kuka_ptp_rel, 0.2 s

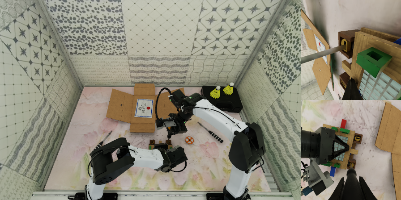R joints 34 106 93 -69 -22 -69, 283 -45 155, -11 39 -92, 97 24 -2, 23. L joints -68 112 62 -24 -49 20, 253 5 43, 75 10 -65, -64 -10 -76, 0. Camera -109 49 882, 64 1 -77, 0 -100 0

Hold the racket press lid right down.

R: PTP_REL {A1 0.08, A2 -0.38, A3 -0.57, A4 1.56, A5 0.27, A6 3.54}
R: GRIP(0.0)
